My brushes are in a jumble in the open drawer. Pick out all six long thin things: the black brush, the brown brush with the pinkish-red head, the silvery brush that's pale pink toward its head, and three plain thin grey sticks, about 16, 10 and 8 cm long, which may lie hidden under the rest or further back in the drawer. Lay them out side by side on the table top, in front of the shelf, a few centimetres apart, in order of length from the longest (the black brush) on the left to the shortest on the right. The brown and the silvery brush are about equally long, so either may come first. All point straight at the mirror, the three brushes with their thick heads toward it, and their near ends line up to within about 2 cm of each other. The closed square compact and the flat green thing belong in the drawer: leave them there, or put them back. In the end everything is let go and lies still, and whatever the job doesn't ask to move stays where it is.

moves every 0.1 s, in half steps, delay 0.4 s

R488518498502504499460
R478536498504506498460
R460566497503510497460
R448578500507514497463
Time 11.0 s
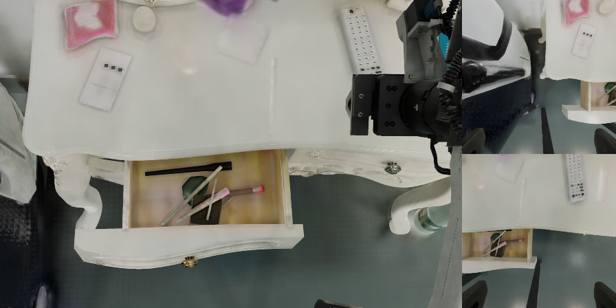C569 R568648319493588546600505506094 L430646317501587549600498501094

R440590507512518497473
R441596515514524498491
R441608524512526497500
R441616531510528498500
R439614529513530499500
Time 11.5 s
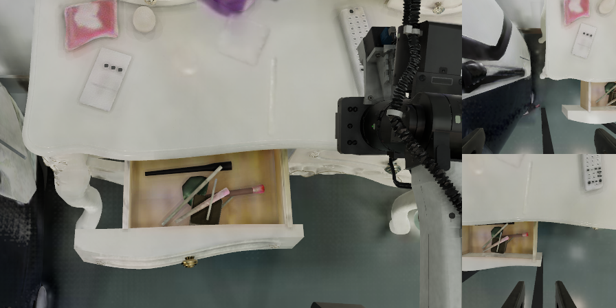C569 R561660316493591541600504507027 L430646317501587549600498501094

R437614530514530498500
R435614526514528498500
R435614526515528500500
R440606527515528500500
R444596527516526502500
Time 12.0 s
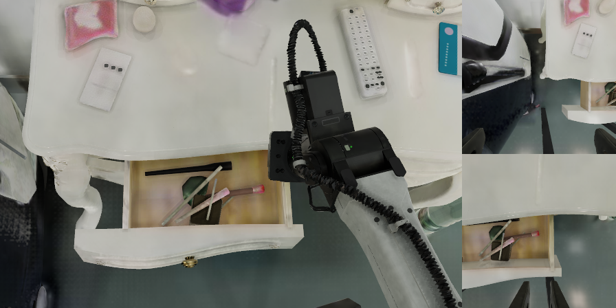C569 R545689314499592538600501500018 L430646317501587549600498501094

R452580526516524502500
R462570522516522502500
R471560518514518503500
R477556514512516502500
R484548513509512501500
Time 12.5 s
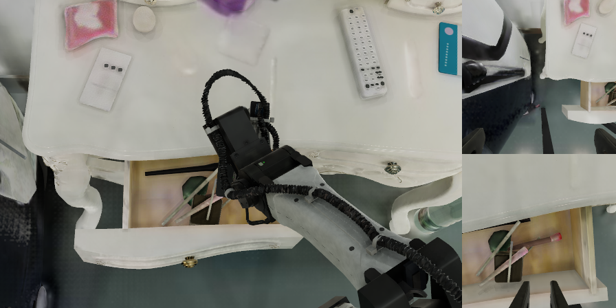C569 R532714314506592538600498491018 L430646317501587549600498501094

R487542510508510499500
R492536507506508498500
R496534502506508498500
R502524499505506496500
R506514498503506497500
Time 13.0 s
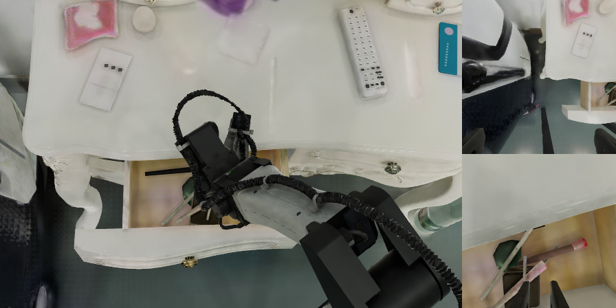C569 R526725316507591540599499485018 L430646317501587549600498501094

R502500504504502498500
R494494507503500501500
R496494506
R497494503
R497494503
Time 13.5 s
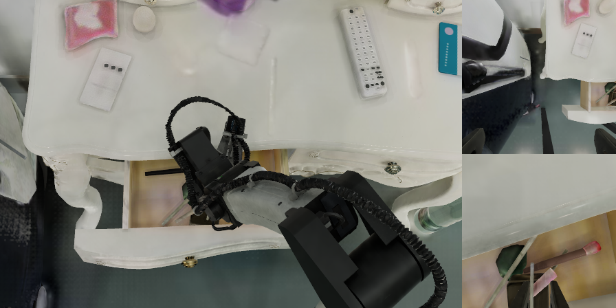C569 R523730317506590542598501482018 L430646317501587549600498501094

R497494503
R497494503
R497494503
R497494503
R497494503
R498496505
R497494503
R497494503
R497496503
R497496503
R497516497497494499500
R494536490493486499500
R495544489493488499500
R499550487492490497500
R502538484493492499500
R502528484493494499500
R500516489496496502500
R498510494499498503500
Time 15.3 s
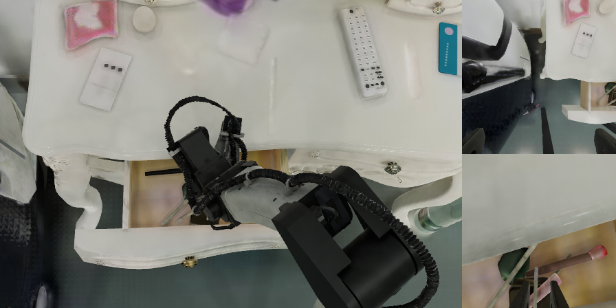C569 R522732318505590543599502485018 L430646317501587549600498501094

R498510494
R499512492
R500512489
R502512488
R502512488
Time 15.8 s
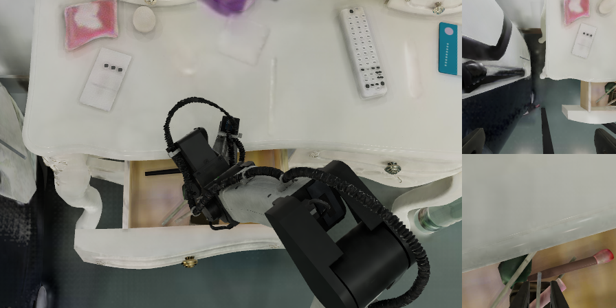C569 R522734318504590543599502486018 L430646317501587549600498501094

R502512488
R502512488
R502512488
R502512488
R502512488
R503512490
R501510493
R501508493
R503508492
R503508492
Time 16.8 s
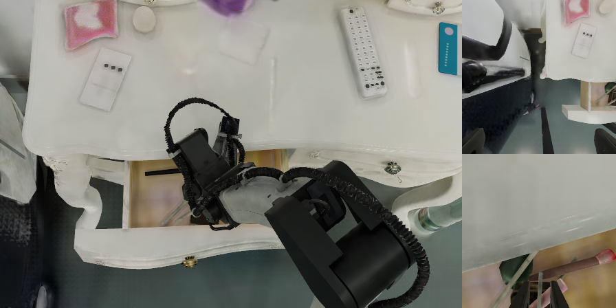C569 R521734318503590544599503486018 L430646317501587549600498501094

R503508492
R503508492
R503508492
R504508494
R503508497
R503506497
R504504498
R502504499
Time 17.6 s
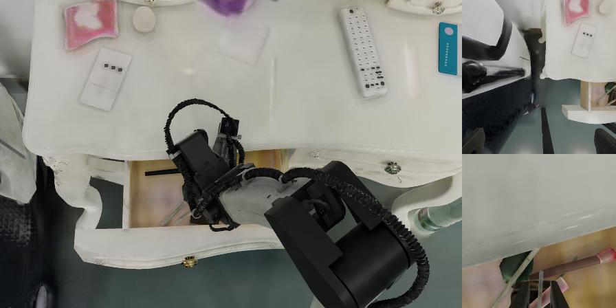C569 R521734318503590543599503486018 L430646317501587549600498501094

hold
hold
hold
hold
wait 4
R506512498498500496500
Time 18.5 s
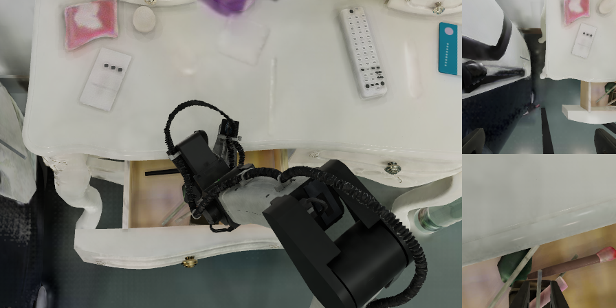C569 R522735317503590543599503486018 L430646317501587549600498501094

R509522494
R509526494
R507520497
R502508504
R500500504
R499494507
R494490507503500501500
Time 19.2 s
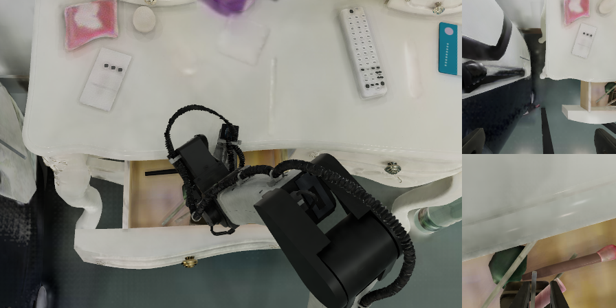C569 R523738316505591541599501487018 L430646317501587549600498501094

R494490507
R496490506
R496492506
R496490506
R496490506
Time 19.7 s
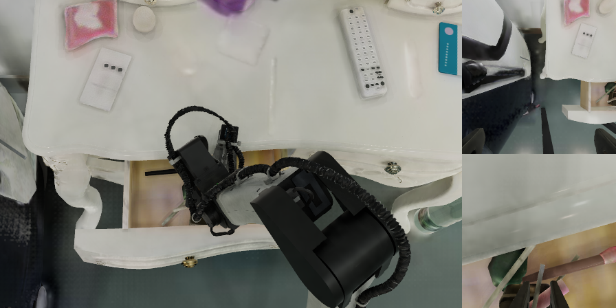C569 R522739316504591541599502487018 L430646317501587549600498501094

R496490506
R496490506
R496490506
R496492506
R496492506
R496492506
R496492506
R496492506
R496492506503500501482
R496492506503500501482
R496492506503500501495
R496492506
R496492506
R496492506
R496460510
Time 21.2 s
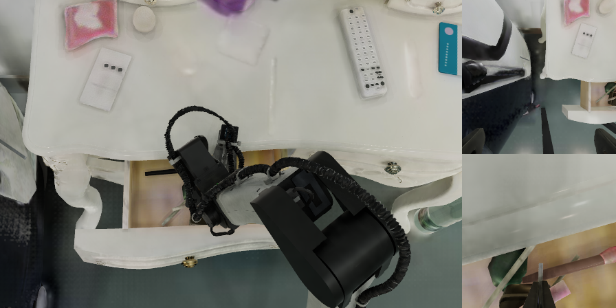C569 R522739316504591541599502487003 L430646317501587549600498501094

R498430516505502502499
R512404513504500500499
R532402500
R560412499497496493499
R581422508496494491499
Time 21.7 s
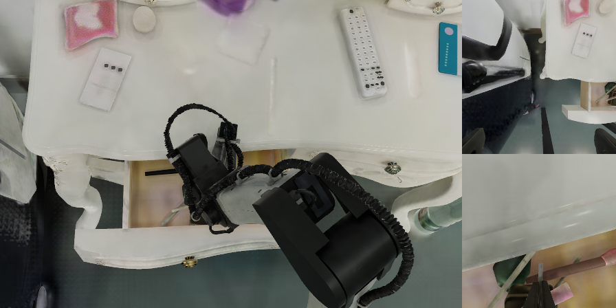C569 R521736318503590543599503487002 L430646317501587549600498501094

R588440546500490489499
R579452582503484490499
R566464609506478493499
R557472617507474495499
R544492612505474496499
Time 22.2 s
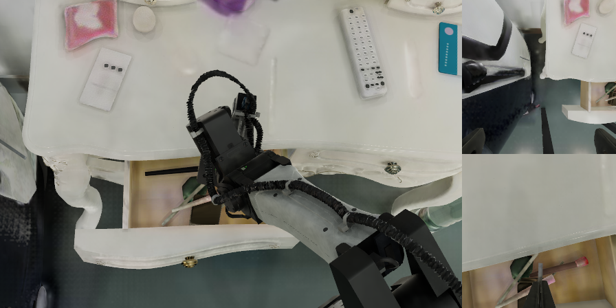C569 R527715323500586551599507488002 L430646317501587549600498501094

R534502609508474499499
R521516595510476503499
R515526585510480504499
R507548555506486504499
R502566532502490504499
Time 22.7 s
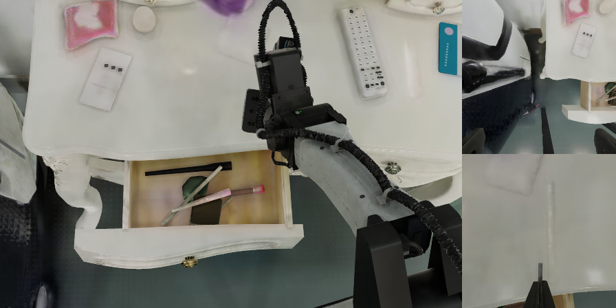C569 R542705344501583556600503495002 L430646317501587549600498501094

R501564519502492504499
R503562512502496506499
R504552505
R505542502
R506534500497500503499
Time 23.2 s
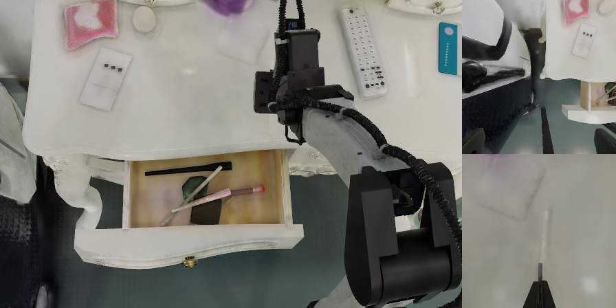C569 R545710354497582557600502504002 L430646317501587549600498501094

R506534493
R507536491494500502499
R508536493494500502499
R508536493494500502499
R506536493494500502499
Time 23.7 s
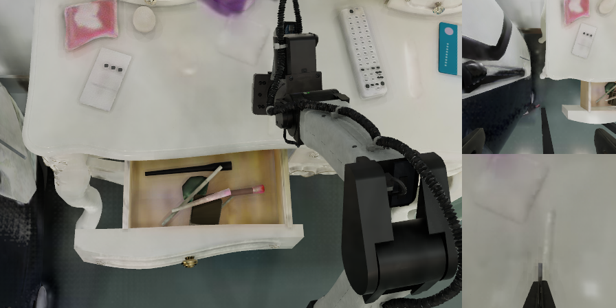C569 R545713355496581559600502505002 L430646317501587549600498501094

R506536493494502502499
R508536493494502502499
R508536493494502502499
R506536493494502502499
R508536493494502502499
R508536493494502502499
R508536493494502502499
R508536493494502502499
R508536493494502502499
R506532493494502502499
R503520497
R499506503
R498500505
R500500504
hold
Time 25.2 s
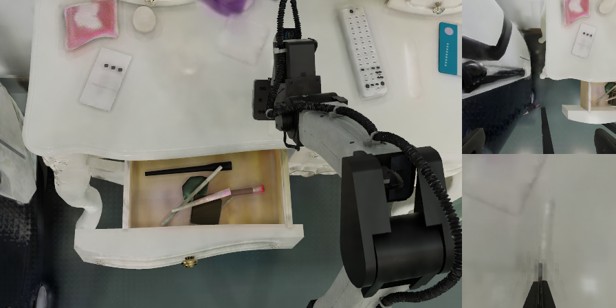C569 R546717354496583556600501505002 L430646317501587549600498501094

hold
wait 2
R499510503498500501499
R501520502
R502522499496500500499 L517514500501508502460
R500516500 L535528501501516502460
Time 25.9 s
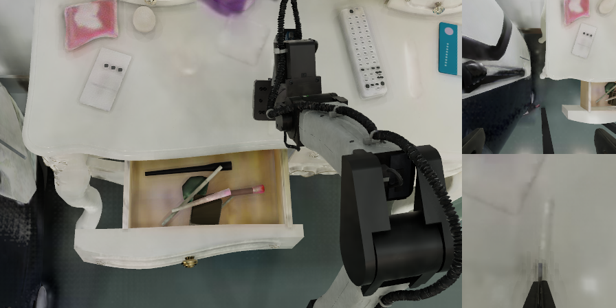C569 R546717354496583556600502505002 L430646317501587549600498501094

R500512500497500499499 L556552499499526503460
R499510498 L572558501502534506476
R499512498497500499499 L590570502502542506486
R500514496496500500499 L600580507502546506500
R500514494 L607596513496550506500
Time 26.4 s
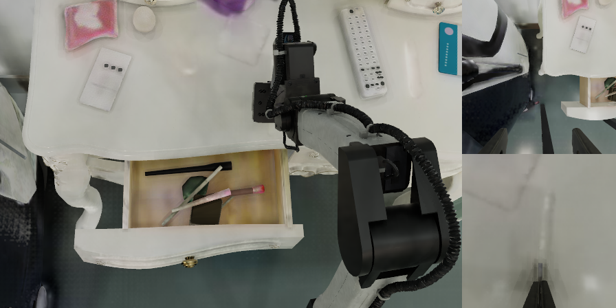C569 R546720354496584554600502505002 L433651316504589545600497497050

R501514491495500498499 L607608519494550507500
R501512491493500499515 L608608521497550508500
R501510491495500498515 L610612520497548508500
R501510491495500498511 L611608517499548507500
R501506493 L611604517500550506500
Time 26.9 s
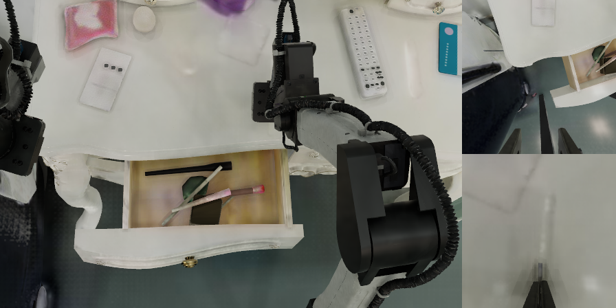C569 R546721355496583555600502505002 L454671314516593533594496467032

R499462498499500498500 L613604517500550506500
R499420503502500499500 L614606514500550506500
R509384490501500502500 L612594521504548505500
R520348481505500507500 L612580526507546501500
R549354435503500512500 L599572525507540501500
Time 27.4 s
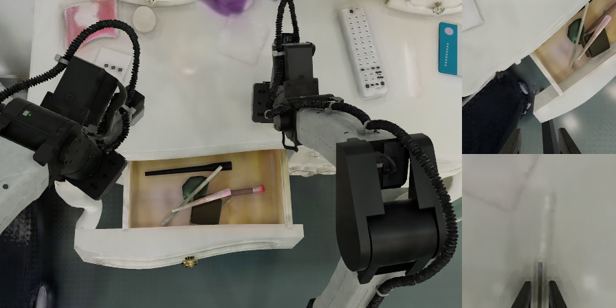C569 R546721355496584554600502505016 L477694313520597517578495437032

R570384387493498514500 L592564525507538501500
R583416354483494518500 L583556524507532501500
R580440336479490522500 L576552521507530501500
R571436341482486525500 L563550516505526502500
R562426350486482525500 L555548512505524502500
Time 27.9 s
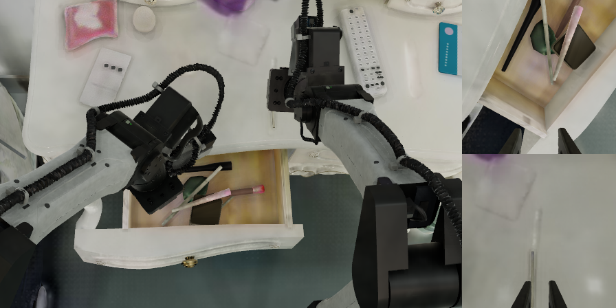C569 R549705353494582557600505503016 L496713313519598507558495419032

R542430360488480524500 L545544510504520500500
R528434372491478525500 L538542508504516500500
R510444397491476525500 L532536509504512500500
R497454413491476525500 L528530510504512500500
R476468441493478520500 L523518510504510500500
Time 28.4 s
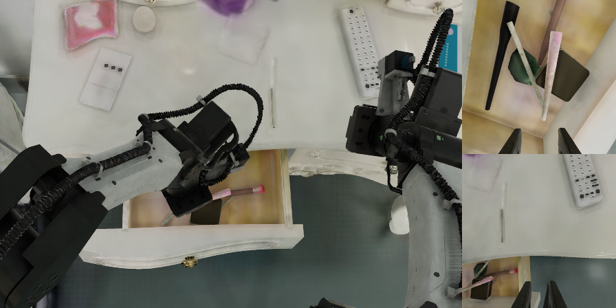C569 R575687327488582556598518496016 L509727314517598504542496410032

R467480462493480516500 L518510508504508500500
R463494474492484512500 L512500504502504499500
R473500481492490507500 L508496499499502498500
R478498483493492505500 L506498500
R479496485496494506500 L506498500
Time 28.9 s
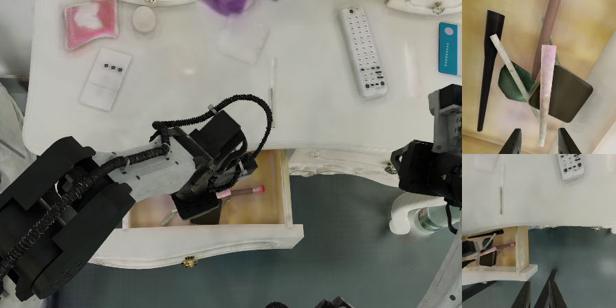C569 R584681313478582552596527500016 L512733314517598503538496408032

R479496485496494506500 L506498500
R479496485496494506500 L506498500
R478496483494494507500 L506498500
R478496483494496507500 L506498500
R478496483494496507500 L506498500
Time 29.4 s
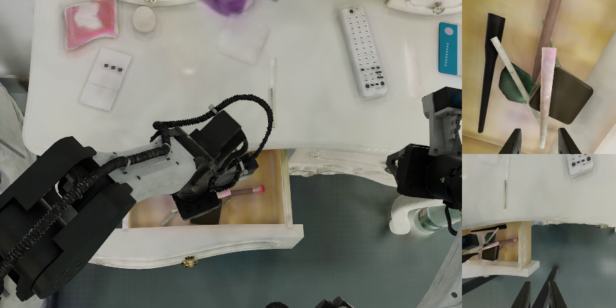C569 R583681312475583550596527502016 L513733314517598503538497407032

R478496483494496507500 L506498500
R478496483494496507500 L504498500
R478496483494496507500 L504498500
R478496483494496507500
R478496483494496507500 L501500497
R479496485496496506500 L500502496
R484494487498496505500 L500502496
